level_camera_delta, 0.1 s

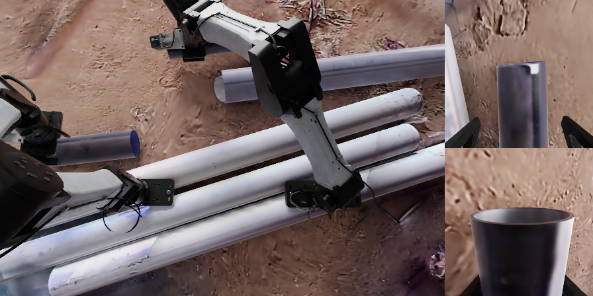R -95 625 447, -23 90 38, -13 -41 90, 69. L -454 580 109, -39 91 -15, -10 12 99, 93. Camera 687, 2 98 18, 100 -2 0

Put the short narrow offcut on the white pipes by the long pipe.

R500514501501499500459 L498507501500499501501
